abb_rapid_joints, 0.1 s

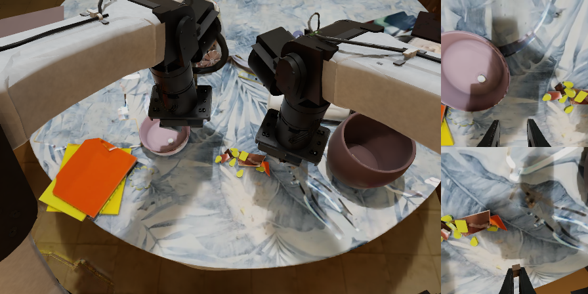R joints 30 102 77 -67 0 53, 273 -94 93, -2 -1 -100, -40 -92 2, 7. L joints -26 111 90 -66 0 -25, 338 85 92, 3 -2 -100, -1 -100 2, 28. Camera 54 6 556, 46 3 -89, 3 -100 -1
T_ROB_R: MoveAbsJ [30.0,101.5,77.1,-67.0,0.0,53.2], vmax, fine, tool0;
T_ROB_R: g_MoveTo 6.9;
T_ROB_L: MoveAbsJ [-26.0,111.4,89.8,-66.2,0.1,-25.5], vmax, fine, tool0;
T_ROB_L: g_MoveTo 28.0;

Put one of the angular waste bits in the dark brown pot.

T_ROB_R: MoveAbsJ [25.5,96.8,80.0,-70.0,-0.1,46.6], vmax, fine, tool0;
T_ROB_R: g_MoveTo 0.0;
T_ROB_L: MoveAbsJ [-28.4,112.7,90.1,-66.3,0.1,-27.6], vmax, fine, tool0;
T_ROB_L: g_MoveTo 27.9;
